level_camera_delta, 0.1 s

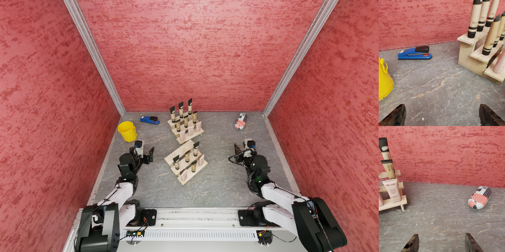R 288 721 450, -18 12 98, 98 1 18, 50. L -235 749 448, 21 25 95, 98 2 -22, 80. Camera 894, 1 78 63, 100 -1 0

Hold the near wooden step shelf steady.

R458491490494481496500 L519508466490523502494
